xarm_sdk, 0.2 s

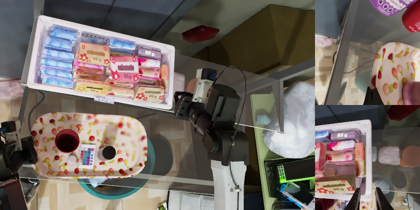R 509 -109 339, 61 13 -78, 4 -99 -14, 25. L 364 258 13, 70 -31 -64, 11 -84 54, 4. Camera 261 245 1071, 26 -35 -90, 10 -92 39
right.set_servo_cartesian([508.9, -109.0, 338.5, -170.1, -37.4, -3.6])
right.set_gripper_position(228)
left.set_servo_cartesian([364.0, 258.2, 13.1, 139.9, -33.4, 32.7])
left.set_gripper_position(39)

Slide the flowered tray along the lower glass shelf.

right.set_servo_cartesian([508.8, -109.1, 338.3, -170.1, -37.5, -3.6])
right.set_gripper_position(217)
left.set_servo_cartesian([363.4, 255.2, 13.3, 139.3, -33.2, 32.2])
left.set_gripper_position(0)
